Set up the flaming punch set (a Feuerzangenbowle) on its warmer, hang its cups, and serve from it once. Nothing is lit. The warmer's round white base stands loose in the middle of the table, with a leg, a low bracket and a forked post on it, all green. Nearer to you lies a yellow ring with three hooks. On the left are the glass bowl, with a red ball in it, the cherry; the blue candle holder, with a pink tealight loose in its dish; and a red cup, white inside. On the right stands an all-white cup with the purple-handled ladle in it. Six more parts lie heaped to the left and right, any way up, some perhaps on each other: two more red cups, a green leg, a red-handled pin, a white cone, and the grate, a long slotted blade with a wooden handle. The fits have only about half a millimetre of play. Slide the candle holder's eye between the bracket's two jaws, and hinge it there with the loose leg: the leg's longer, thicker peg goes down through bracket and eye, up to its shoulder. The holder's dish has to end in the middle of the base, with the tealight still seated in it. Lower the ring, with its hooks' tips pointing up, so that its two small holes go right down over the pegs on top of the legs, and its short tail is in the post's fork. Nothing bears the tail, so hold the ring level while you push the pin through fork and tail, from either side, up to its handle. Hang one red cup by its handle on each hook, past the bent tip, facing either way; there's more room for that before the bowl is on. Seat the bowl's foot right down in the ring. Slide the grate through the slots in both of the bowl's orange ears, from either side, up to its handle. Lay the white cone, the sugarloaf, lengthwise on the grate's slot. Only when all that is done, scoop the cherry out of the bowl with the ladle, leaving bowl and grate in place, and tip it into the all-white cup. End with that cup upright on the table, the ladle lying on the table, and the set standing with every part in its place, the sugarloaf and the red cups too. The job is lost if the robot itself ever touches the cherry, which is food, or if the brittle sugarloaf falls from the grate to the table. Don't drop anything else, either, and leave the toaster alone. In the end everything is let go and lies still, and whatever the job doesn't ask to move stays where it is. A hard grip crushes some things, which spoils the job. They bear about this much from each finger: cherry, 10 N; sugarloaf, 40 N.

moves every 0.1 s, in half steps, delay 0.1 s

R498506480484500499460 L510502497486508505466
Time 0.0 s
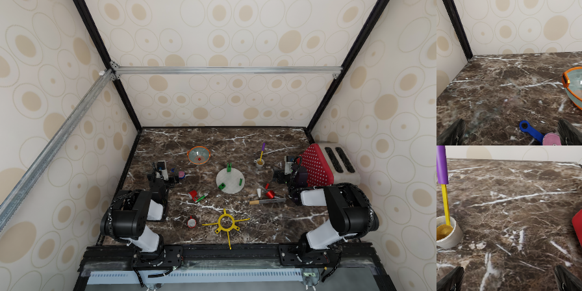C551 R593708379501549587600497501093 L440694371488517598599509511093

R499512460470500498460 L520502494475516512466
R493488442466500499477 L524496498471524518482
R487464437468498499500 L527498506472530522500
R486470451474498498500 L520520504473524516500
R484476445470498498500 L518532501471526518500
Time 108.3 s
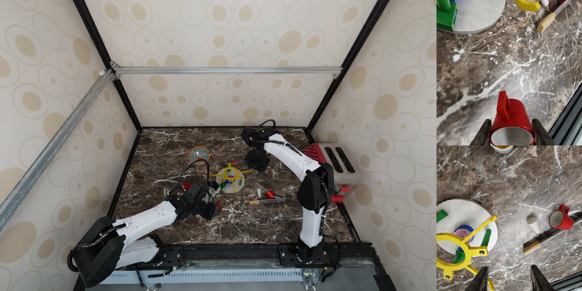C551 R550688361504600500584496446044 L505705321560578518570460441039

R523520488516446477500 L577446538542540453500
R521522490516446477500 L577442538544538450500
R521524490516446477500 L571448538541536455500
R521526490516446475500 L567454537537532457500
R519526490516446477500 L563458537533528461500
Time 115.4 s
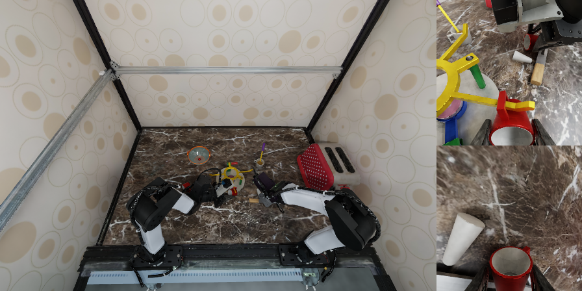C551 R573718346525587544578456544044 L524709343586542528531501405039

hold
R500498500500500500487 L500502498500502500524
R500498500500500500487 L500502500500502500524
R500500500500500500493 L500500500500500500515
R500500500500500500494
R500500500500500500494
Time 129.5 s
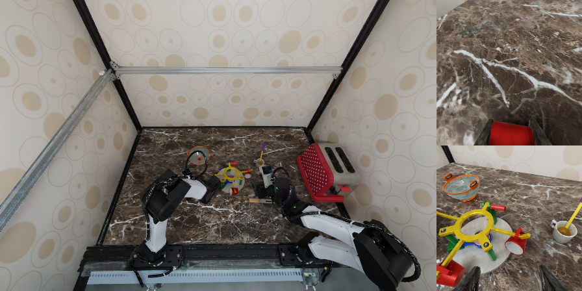C551 R551692355457541581589506545060 L462719359438553558574515565034

R496484504
R496484504
R496484504
R496484504
R496484504
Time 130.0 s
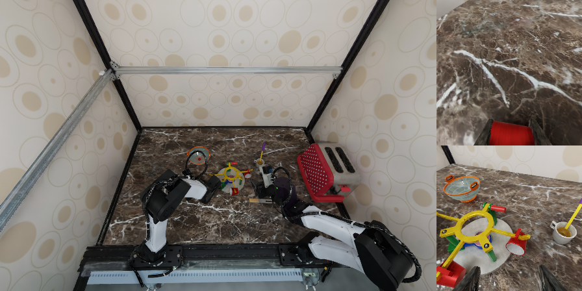C551 R551691355457540581589506545060 L462719359438553558574515565034

R496490502
hold
hold
hold
hold
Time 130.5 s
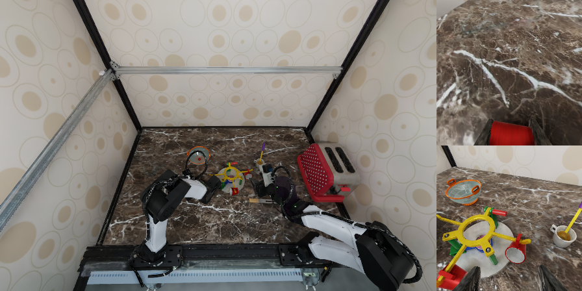C551 R550690356456539581589506545060 L462719359438553558574514565034

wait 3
L506486496493498491500
L511470491486498481500
L522462494485496467500
L528460498488496453500
L530470500488494447500
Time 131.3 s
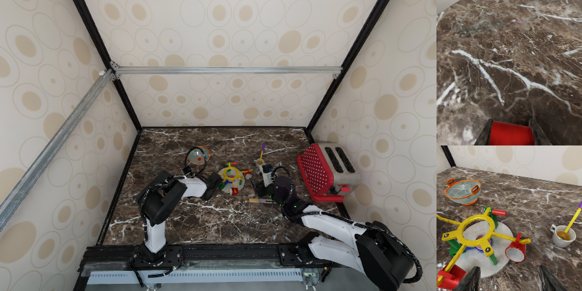C551 R550690356457539581589506545060 L464715360441557557575512565034

L532482497486494445500
L536490499483494443500
L540490501485496441500
L542488501487496439500
L546486500489496437500
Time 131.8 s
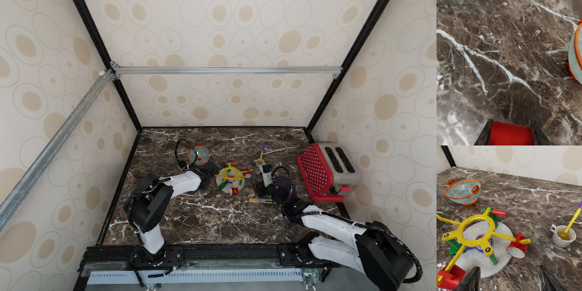C551 R550690356457539581589506545060 L470710363460576552571490570034

L548484504489496437500
L551482506491496437500
L553480506491496437500
L555476508493498434500
L555472510493498434500
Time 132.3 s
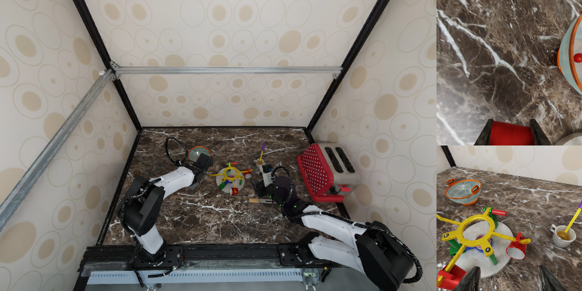C551 R550690356457539581589506545060 L475709364484588545561473574034

L557468514495498434500
L561464515497498432500
L564462517499498432500
L562460519501498434500
L560458521501498438500
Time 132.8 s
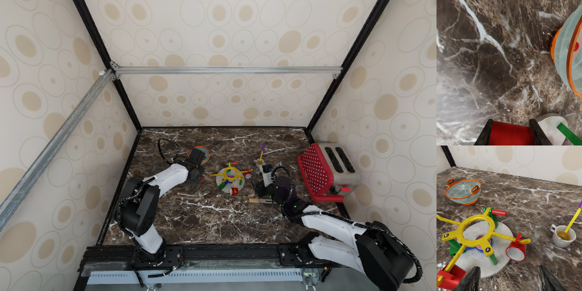C551 R550690356457539581589506545060 L480708366510591540546460580034

L551460516504500452500
L547464516505500457500
L543468515505500461500
L535472513503500466500
L531480510502502474500
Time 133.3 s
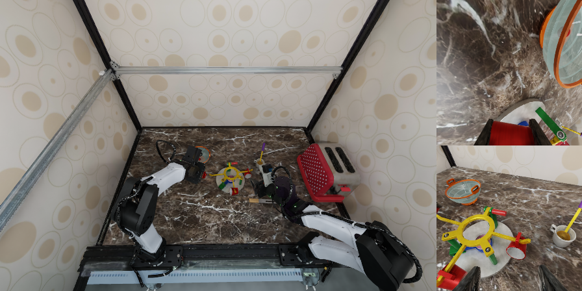C551 R550690356457539581589506545060 L486706369527587540533452581034

L531490506502504480500
L530496502501506484500
L528500502501506486500
L526500498499506488500
L522498498501506490500
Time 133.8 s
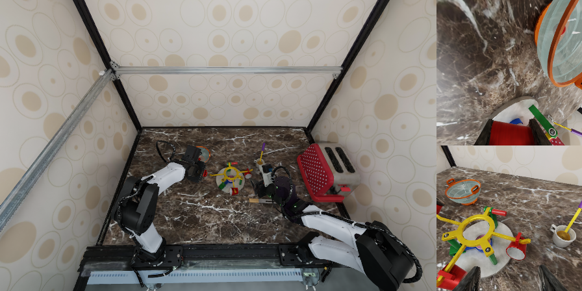C551 R550690356457539581589506545060 L487706370531586541529451582034

L520494498501506490500
L520494498501506490500
L520494496501506490500
L520494496501506490500
L518496497499506490500
L512498497499504492500
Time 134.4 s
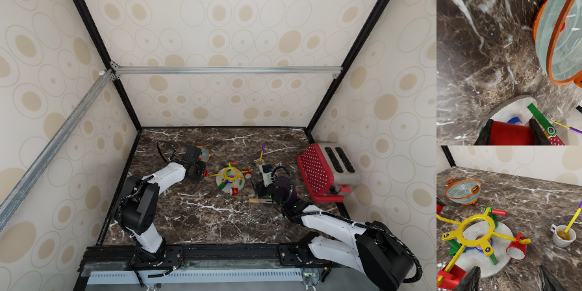C551 R550690356457539581589506545060 L489705370533585541529449581034

L506500496
hold
L498504496
L498502498
hold
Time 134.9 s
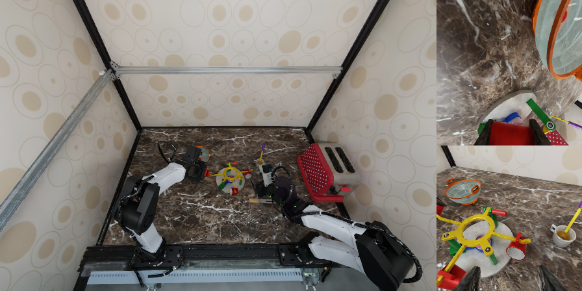C551 R550690356457539581589506545060 L490705370537584540529449581034

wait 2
L500502500
L504506500498502502500
L506508500
L508510499
L510512501496502502500
L510512503
L515506511500502500500
L521498516504502496500
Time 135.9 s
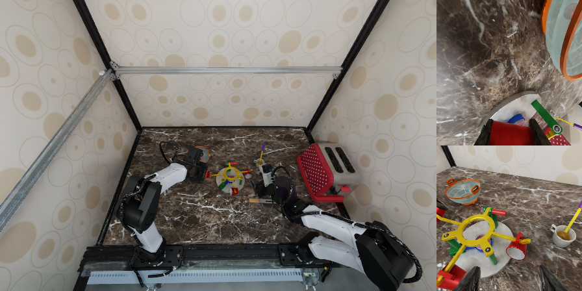C551 R550690356457539581589506545060 L491707369536585538530451582034

L524494520507500491500
L526492524511498485500
L528496522513496481500
L521502514510496479500
L521504508508496479500
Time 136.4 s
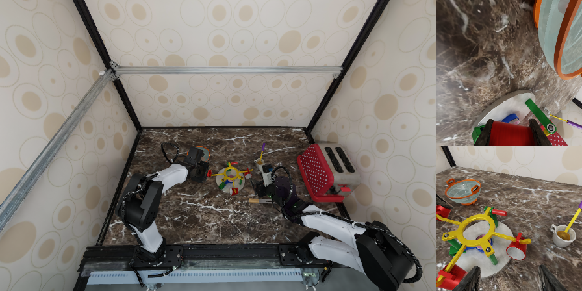C551 R550690356457539581589506545060 L494708371540582541526447580034

L525498512508498477500
L525492514510500473500
L523492514510500469500
L523494510507502467500
L523492512507502467500
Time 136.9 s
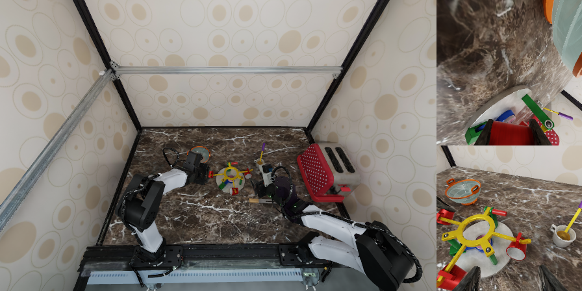C551 R550690356457539581589506545060 L497710371550574544518441579034

L523492512508502469500
L521492510508502471500
L517496507504502476500
L512500505503500482500
L508502505503500486500
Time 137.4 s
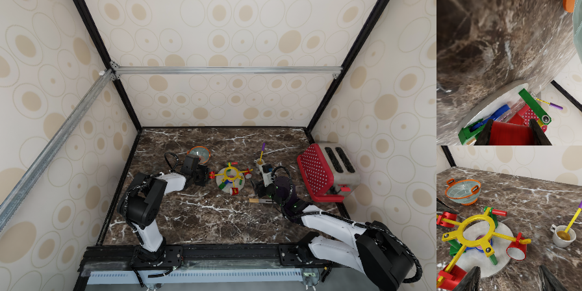C551 R550690356457539581589506545060 L500711371560566545508438578034

L506502506501500490500
L504500506502500494500
L500498506
L500498506
L500500504
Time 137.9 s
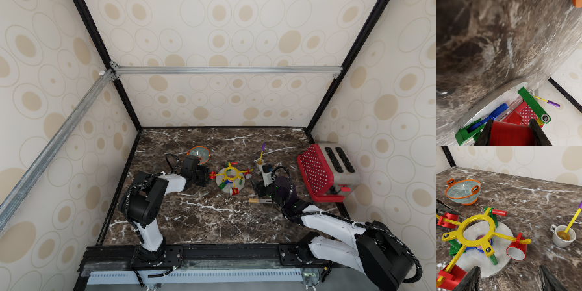C551 R550690356457539581589506545060 L501711371563563546506438578034

L500500504
L498500504
hold
hold
hold
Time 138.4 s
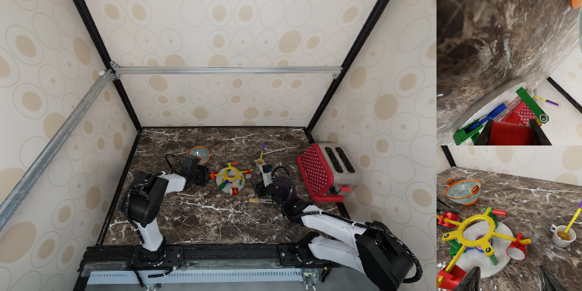C551 R550690356457539581589506545060 L501711371563562546505437578034

hold
hold
L500502500500500500524
L500502500500500500524
L500502500500500500515
hold
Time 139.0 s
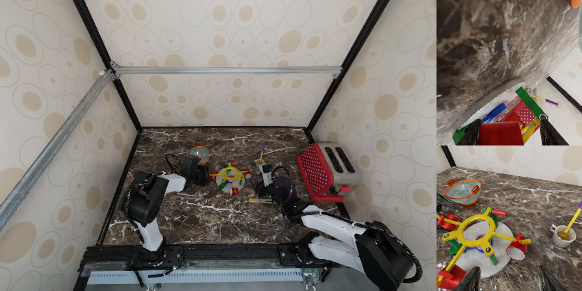C551 R550690356457539581589506545060 L501711371564562546505437578057

hold
hold
L488498481496502502500
L475494464490504503500
L458472451488504505500
L450442450490502505500
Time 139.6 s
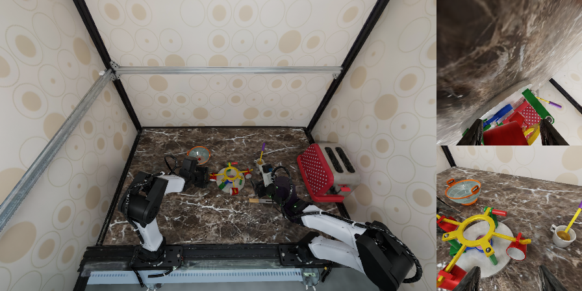C551 R550690356457539581589506545060 L498713368563564543505441580057

L457414459503510508500
L465408463507520513500
L467432487508528525500
L465446515513534533500
L464466527513536539500
